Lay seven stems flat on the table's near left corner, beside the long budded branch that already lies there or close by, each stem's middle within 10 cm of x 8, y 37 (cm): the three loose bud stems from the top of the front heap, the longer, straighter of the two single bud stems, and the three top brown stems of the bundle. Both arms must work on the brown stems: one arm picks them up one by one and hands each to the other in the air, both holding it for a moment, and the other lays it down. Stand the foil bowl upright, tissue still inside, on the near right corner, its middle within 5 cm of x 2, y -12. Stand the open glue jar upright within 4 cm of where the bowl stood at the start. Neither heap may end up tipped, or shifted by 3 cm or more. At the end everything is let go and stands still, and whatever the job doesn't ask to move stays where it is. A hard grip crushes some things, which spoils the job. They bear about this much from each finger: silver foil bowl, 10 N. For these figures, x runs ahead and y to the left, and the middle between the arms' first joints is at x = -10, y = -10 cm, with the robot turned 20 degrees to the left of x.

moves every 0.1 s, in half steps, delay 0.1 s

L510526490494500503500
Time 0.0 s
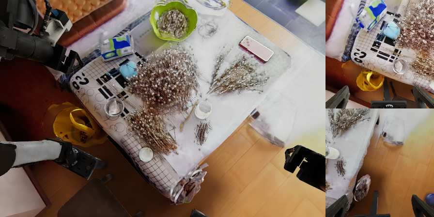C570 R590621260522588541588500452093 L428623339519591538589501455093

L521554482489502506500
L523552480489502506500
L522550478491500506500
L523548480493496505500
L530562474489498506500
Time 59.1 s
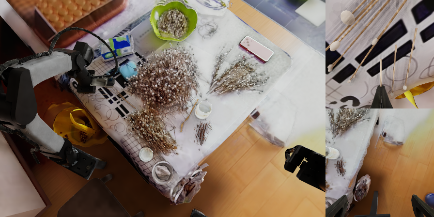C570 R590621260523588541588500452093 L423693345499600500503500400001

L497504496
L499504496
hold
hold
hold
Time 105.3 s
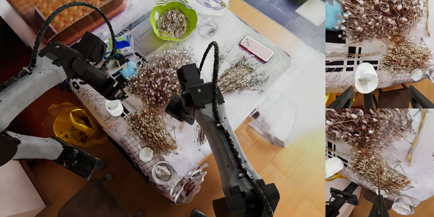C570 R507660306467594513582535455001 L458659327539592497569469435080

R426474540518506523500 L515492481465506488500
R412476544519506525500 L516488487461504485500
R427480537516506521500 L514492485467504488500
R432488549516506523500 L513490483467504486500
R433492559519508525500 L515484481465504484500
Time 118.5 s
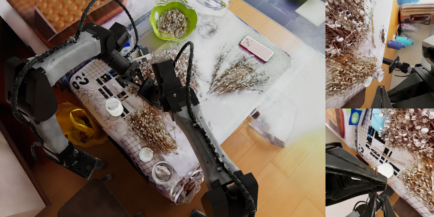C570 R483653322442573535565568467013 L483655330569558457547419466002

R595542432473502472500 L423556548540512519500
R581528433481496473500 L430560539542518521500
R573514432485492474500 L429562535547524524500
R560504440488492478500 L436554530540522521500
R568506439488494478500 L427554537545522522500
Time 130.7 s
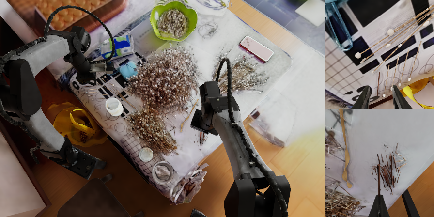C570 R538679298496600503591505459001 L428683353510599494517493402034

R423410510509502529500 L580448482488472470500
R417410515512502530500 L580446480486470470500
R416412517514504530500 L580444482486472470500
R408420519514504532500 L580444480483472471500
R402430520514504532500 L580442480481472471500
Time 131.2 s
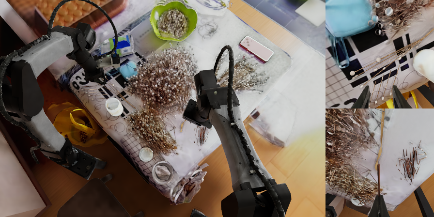C570 R526667303482598510588520457001 L440678350526596489531481407034

R400436522514504534500 L577442478481472473500
R397446525514504534500 L579444476477474474500
R393454527514504534500 L576446472475474474500
R392460534516504534500 L574444472475474474500
R389468538518504531500 L572446471473476474500
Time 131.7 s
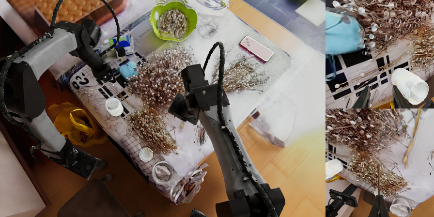C570 R510660306468593516582536456001 L452671348541590484541466415034

R388474543518504531500 L572444469469476477500
R388478545516504532500 L570440471469478477500
R390480552518504533500 L570440469467478477500
R393482562521504535500 L567444466466478478500
R400482565521504535500 L565446464464480480500
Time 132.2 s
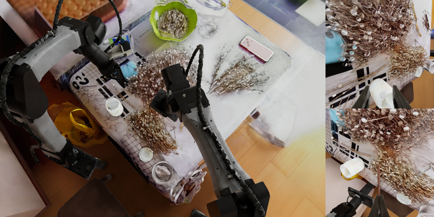C570 R493660313457587524574550455001 L462663344554581477547449428034

R410486573522502535500 L570438461460480479500
R416486578523502537500 L576428458455478478500
R436482562519500529500 L561440465464482480500
R451474541516498523500 L562444460458482483500
R463466523515496516500 L562448458456482483500
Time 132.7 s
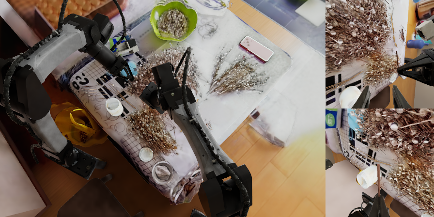C570 R484664322448580531565561455001 L472656339563571469549433445034

R468462514513494514500 L555454466463488486500
R471466509512494512500 L551478468470492491500
R473468507510492510500 L545496478477494496500
R473470507510492510500 L543508478479494498500
R474470505510492508500 L539512481483496497500
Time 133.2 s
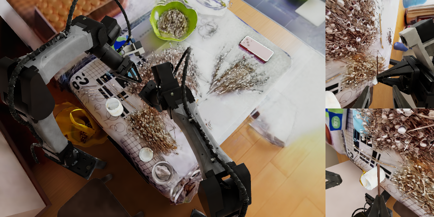C570 R483663324446577533563563455001 L479654334568563462550423461034

R474470505510492508500 L532512484487496498500
R475472507510494508500 L526510489491498497500
R475472507510494508500 L523508490493500497500
R475470507510492508500 L523508490495500497500
R475472507510492508500 L522510488
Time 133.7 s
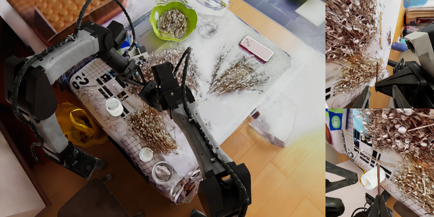C570 R483663324446577533563563455001 L483658333567562460553422467034

R475470507510492508500 L520510488495502497500
R474474505510492508500 L519506491
R474474505510492508500 L517500491
R474474505510492508500 L515498491
R476474504510492508500 L514494489
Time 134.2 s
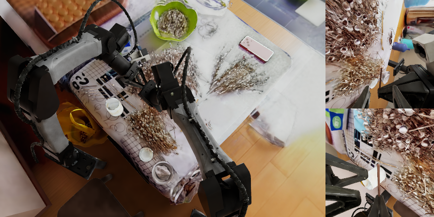C570 R483663324446577533563563455001 L484660332567562459553422468034

R476474504510492508500 L512494490
R478476504509494506500 L512494490
R480478504507494505500 L512494490
R480478502507494505500 L512494490
R480478502507494505500 L512494490
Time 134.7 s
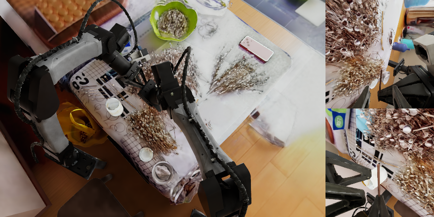C570 R482662325444576534562565456001 L484660332567562459553421468034

R482482501507494505500 L511494492
R482482501507494505500 L507496495
R482482501507494505500 L502498498
R482482501507494505500
R482482501507494505500
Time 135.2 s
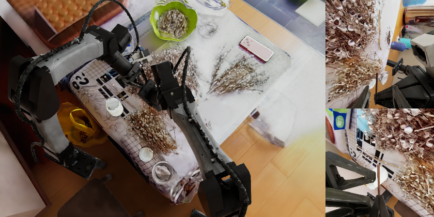C570 R482662325444576534562565457001 L485660331567561458551420468034

R484484501505494503500
R490486502505496503500
R496488503
R500496500
hold
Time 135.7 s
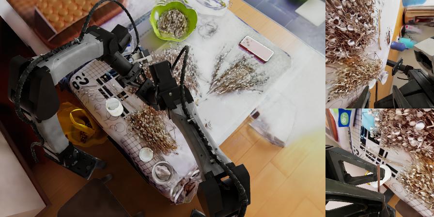C570 R480660325442574534562567460001 L485659331568560458551420468034

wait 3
L500498500500500502495
L500498500500500502495
L500498500500500502494
L500498500500500500494
L500498500500500500494
L500498500500500502494
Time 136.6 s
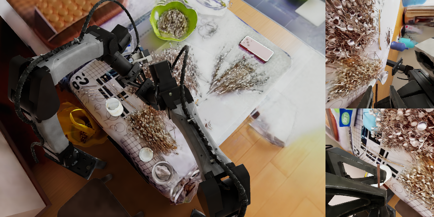C570 R480660325442574534562567460001 L485659331568560458551420468024

L500498500500500502494
L500498502500500500494
R500496500 L500498500500500500494
R502496500 L500498500500500500494
R500496500 L502498500500500500495
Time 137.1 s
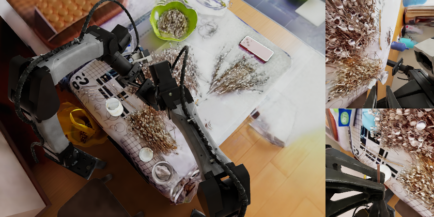C570 R480660325442574534562567460001 L485660331567561458552421468015

R500496500 L502496500500500498495
L502494500500500498495
L504494499498500498495
L506492497497500496495
L506490497
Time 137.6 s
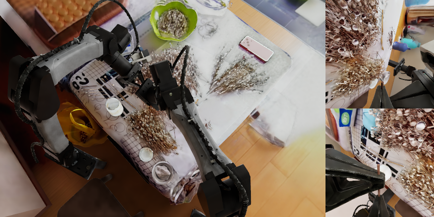C570 R480660325442574534562567460001 L485660331566562459553422467002

L506492497
L506492497
L506490497495498497507
L506490497495498497500
L506490497493498497500
L506490497493498497500
L506490497493498497500
L506490497493498497500
L506490497493498497500
L506490497495498497500
L506490497495498497500
L506490497495498497500
L506490497495498497500
L506490497
R500498502500500500513 L506490497
R500500502500500500513 L506490497
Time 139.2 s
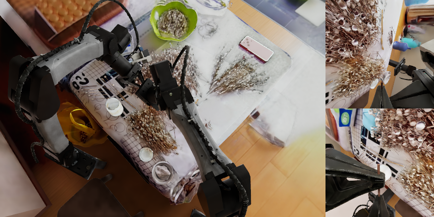C570 R480660325442574534562567460003 L485660331566562458553422467002

R500500502500500500509 L506492497
L496504503507502503500
L493510505509502504500
L491512508509502506500
R517488493 L491514508511504506500
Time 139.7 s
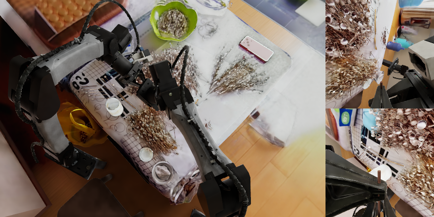C570 R480660324442574534562567460013 L487658330570556456550418474001

R532474484 L489514508511504506500
R557476467496498491500 L465508522519506507500
R577478452493494481500 L440502539526508510500
R572488459493496483500 L442502537526508510500
R583512453488496478500 L429526545535512514500
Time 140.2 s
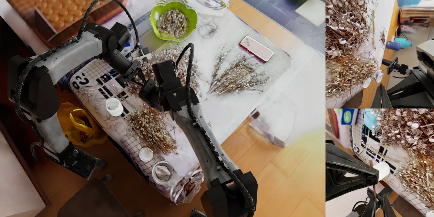C570 R483655322442575534565567463013 L485655331570556457548417471001

R594534445483498473500 L419552545542516521500
R583536451486498476500 L429556535542518521500
R584530448487496474500 L426562538547522524500
R588526448489494472500 L420568539549526526500
R579522453489496475500 L425564534545524524500
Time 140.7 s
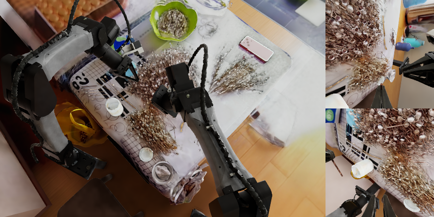C570 R496659314452583527574555461013 L476658338566566464548426453001

R584526448489496474500 L417566537545524526500
R590528445487494472500 L412566540550528528500
R580526449487494474500 L419558537545526526500
R584526448487494472500 L412556540548528528500
R589528441486494470500 L407554539550532530500
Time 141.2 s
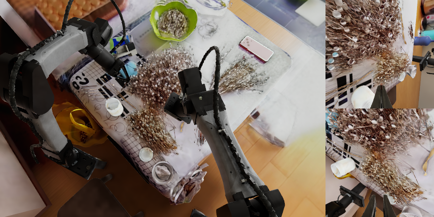C570 R509662308462590522581544462013 L466665343557576471548440436001

R579526443487494474500 L415548536544528529500
R585526442487494472500 L407544537546532530500
R589526443487494472500 L401540538546534532500
R578524447487494474500 L408534533542532531500
R583524442485494472500 L400532532543534533500
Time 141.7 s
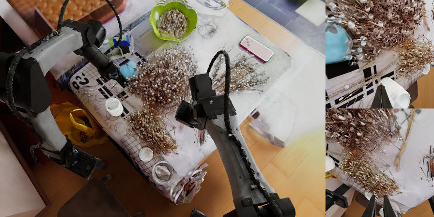C570 R519665301472595517587532463013 L456672347548585477543454422001

R587526440484494470500 L394530533543538535500
R579524441485496474500 L404524530539534534500
R585528440484494470500 L394524531537536538500
R587532442484492468500 L387524528538540540500
R574530448485494472500 L399520524533534537500
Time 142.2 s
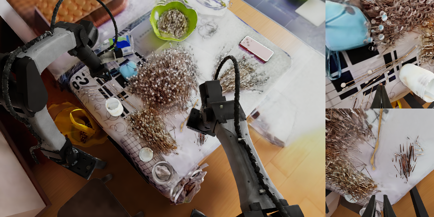C570 R532670295486598511592517466013 L443678351534593485533473410001

R569544457486496476500 L390518522531536539500
R565556466486496478500 L384518523532540543500
R554552472489498482500 L396514519527536540500
R542558486492498487500 L394520521524536540500
R530564499494500491500 L398524522522536541500
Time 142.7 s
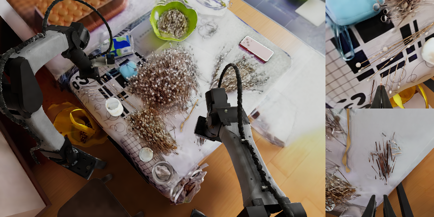C570 R541677291496600507594506468013 L430681354520598491520487403001

R526572499493500493500 L400530518520534541500
R523564494489502494500 L413524514515528536500
R521554492491502494500 L429526515514522530500
R521544490491502494500 L444528516511516526500
R520542486491502496500 L449534511509512525500
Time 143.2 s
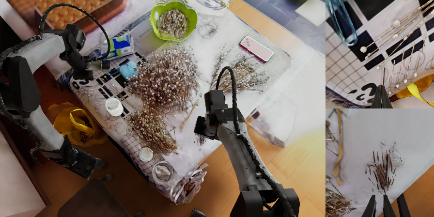C570 R541684294497600508595506469013 L422685356510599495510494401001

R519542482489502494500 L453534509506510523500
R519540480487502494500 L454536506504508522500
R519538480487502494500 L454536504502508522500
R519538480487504496500 L454536504502508520500
R519536480487504496500 L454534504502508520500
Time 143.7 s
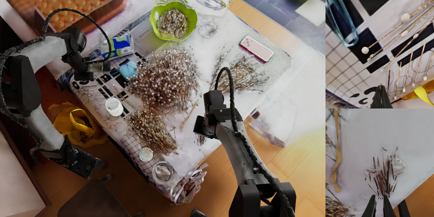C570 R542687295497600509595506469013 L421689357508600497508497400001

R518534478487504496500 L454530502502508520500
R518532476487502496500 L455524500502506520500
R518528474487502496500 L457520500502506520500
R518526474487502496500 L457518498502506520500
R517526472487504494500 L457516498500506520500
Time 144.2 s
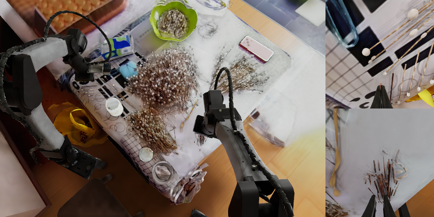C570 R542688296497599509595506469013 L421691358508600498507498400001

R517526472487504494500 L457516496500506520500
R517526472487504496500 L457516496500506520500
R517526472485504497500 L457514496500506520500
R517528471485504497500 L457514496500506520500
R517526471485504497500 L457516496500506520500
R517526471487504496500 L457514496500506520500
R517526471485504497500 L457514496500506520500
R517526471485504497500 L457516496500506520500
R517526472485504497500 L459516495500506520500
R517526472487504496500 L459514495500506520500
R517524472487504496500 L459514495500506520500
R517524472487504496500 L459514495500506520500
R517524471485504497500 L459514495500506520500
R517524471485504497500 L459514495500506520500
R517524471487504496500 L461514497499504518500
